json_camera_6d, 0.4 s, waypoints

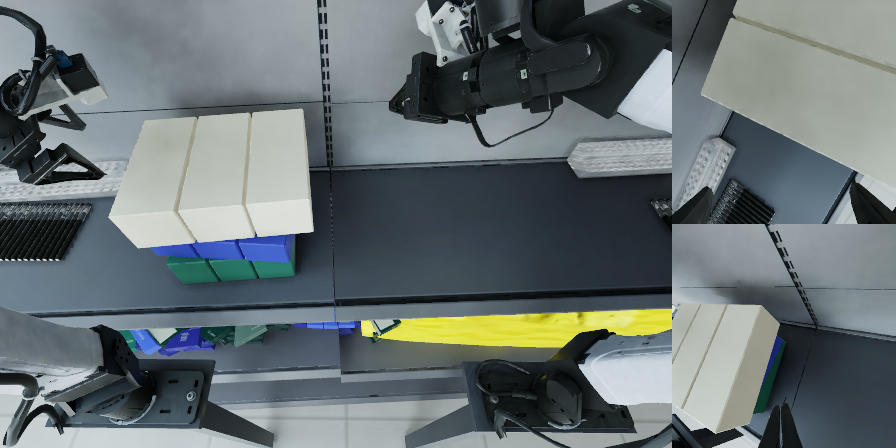R 84 -164 453, -53 -12 84, 85 -6 52, 0. L -359 -109 472, 31 20 93, 50 80 -34, 92. Camera 571, -1 -59 -80
{"right": {"position": [0.084, -0.164, 0.453], "rotation": [0.012, -0.990, -0.139, 0.850, -0.063, 0.522], "gripper": 0.000}, "left": {"position": [-0.359, -0.109, 0.472], "rotation": [0.812, -0.564, -0.150, 0.495, 0.802, -0.335], "gripper": 0.092}}

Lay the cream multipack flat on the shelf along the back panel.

{"right": {"position": [0.028, -0.154, 0.478], "rotation": [0.013, -0.992, -0.122, 0.835, -0.056, 0.547], "gripper": 0.000}, "left": {"position": [-0.359, -0.112, 0.480], "rotation": [0.886, -0.375, -0.273, 0.262, 0.890, -0.373], "gripper": 0.092}}
